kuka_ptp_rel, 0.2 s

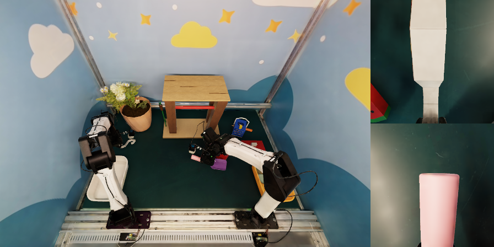R joints 37 100 70 -45 -13 -35, 280 -61 91, 7 32 -95, 95 -30 -3, 21. L joints 22 126 101 -65 3 85, 394 451 54, 0 -3 -100, -91 -42 1, 12. Camera -105 57 884, 64 -2 -77, 0 -100 2

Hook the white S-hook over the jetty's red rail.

R: PTP_REL {A1 -2.30, A2 -3.37, A3 -2.52, A4 -0.86, A5 0.34, A6 1.37}
R: GRIP(5.5)
L: PTP_REL {A1 -0.80, A2 -6.00, A3 -7.26, A4 3.45, A5 2.10, A6 -2.95}
L: GRIP(0.0)
